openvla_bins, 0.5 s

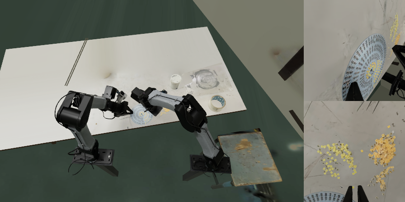R 24 49 1087, 24 22 95, 73 61 -32, 10. L -123 68 1085, 70 28 65, 71 -35 -61, 0. Camera 1000, 2 -48 -88

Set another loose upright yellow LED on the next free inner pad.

128 129 129 127 129 127 27 128 128 128 128 128 128 0
